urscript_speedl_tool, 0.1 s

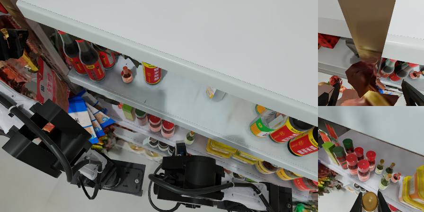R 75 912 192, -5 45 89, 100 -5 8, 20. L -379 492 396, 13 54 83, 98 3 -17, 92. Camera 1176, 0 93 37, 100 0 0

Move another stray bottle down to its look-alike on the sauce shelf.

speedl(in_tool([-0.113, -0.023, 0.090, -0.04, -0.03, 0.06]), a=5) # right
rq_move(255) # right
speedl(in_tool([0.000, 0.000, 0.000, 0.00, 0.00, 0.00]), a=5) # left
rq_move(0) # left
